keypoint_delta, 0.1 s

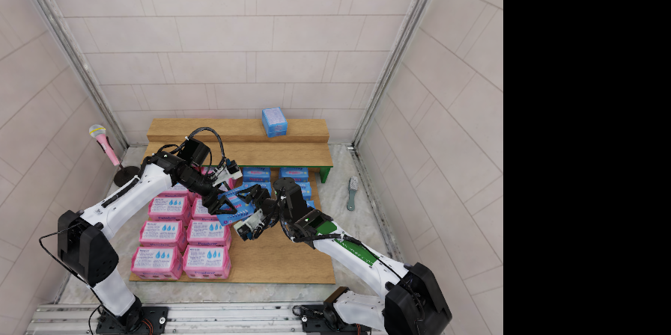R -28 645 388, -79 42 45, 32 90 -28, 77. L -70 640 393, 73 68 -9, -20 34 92, 92. Camera 860, -1 77 64, 100 1 0

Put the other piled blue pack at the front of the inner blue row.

R500500500513537488486463511 L500500500501499496499502504
